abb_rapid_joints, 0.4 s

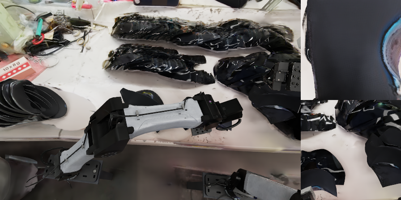R joints -12 76 98 -83 -7 -10, 276 -337 315, 51 1 -86, 1 -100 -1, 95. L joints -69 131 115 -60 -19 7, 231 -149 82, 39 -9 -92, -89 -30 -35, 67. Camera -22 13 703, 45 3 -89, 11 -99 2
T_ROB_R: MoveAbsJ [-11.8,75.7,98.3,-83.0,-6.5,-10.4], vmax, fine, tool0;
T_ROB_R: g_MoveTo 94.6;
T_ROB_L: MoveAbsJ [-69.1,131.0,115.3,-60.4,-19.2,6.7], vmax, fine, tool0;
T_ROB_L: g_MoveTo 67.3;

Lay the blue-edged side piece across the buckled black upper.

T_ROB_L: MoveAbsJ [-70.6,139.4,125.4,-63.5,-22.9,5.2], vmax, fine, tool0;
T_ROB_L: g_MoveTo 62.0;
